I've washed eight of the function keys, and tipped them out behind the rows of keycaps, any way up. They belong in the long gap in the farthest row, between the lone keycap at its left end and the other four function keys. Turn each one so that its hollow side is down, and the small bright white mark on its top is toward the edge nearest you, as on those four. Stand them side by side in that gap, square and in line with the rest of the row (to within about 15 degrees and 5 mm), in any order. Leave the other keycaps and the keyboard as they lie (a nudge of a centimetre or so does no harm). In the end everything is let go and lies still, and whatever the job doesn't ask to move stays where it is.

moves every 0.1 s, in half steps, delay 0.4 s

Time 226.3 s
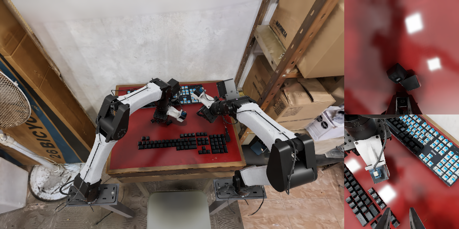C556 R529678374448576539561500579027 L486709381499600500472500404016

R455458530537476533500 L558380545534474377500
R435444532562458551500 L538370537536482368500
R424436526578446563500 L538356537541490363500
R421442512587436564500 L538348525549506361500
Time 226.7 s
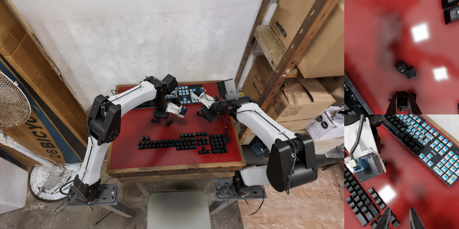C556 R527677376445573541560500580027 L491699381528596509482515403016

R421444504591430563500 L531340512555520362500
R423458495589426555500 L515354493557536372500
R428468486588426549500 L497368474561546379500
R428482486578428541500 L486406472555548401500
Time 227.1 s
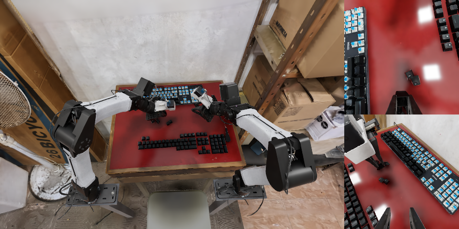C556 R518675379420543542543491590027 L490692381571566522505527404016

R427498484570434532500 L478452472545548421500
R425498491554446524500 L478478472537542441500
R426498497541460518500 L479478478534534458500
R443490491527474513500 L488458482533524471500
